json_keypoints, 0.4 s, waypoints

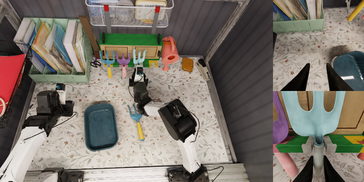R 543 -71 143, 100 0 -2, 0 -100 -1, 23. L 339 289 149, 64 -6 -77, -9 -100 0, 44. Camera 12 -1 908, 46 -7 -89, -4 -100 5
{"right": {"points": [422.7, -70.6, 145.9, 542.7, -49.4, 143.5, 542.6, -92.4, 143.0]}, "left": {"points": [262.5, 296.4, 240.7, 336.3, 257.3, 148.8, 342.2, 321.1, 148.8]}}

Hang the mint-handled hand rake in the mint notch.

{"right": {"points": [426.9, -70.2, 136.2, 546.9, -60.6, 132.1, 546.8, -80.9, 132.1]}, "left": {"points": [262.5, 296.3, 240.7, 336.3, 257.2, 148.7, 342.2, 321.1, 148.7]}}
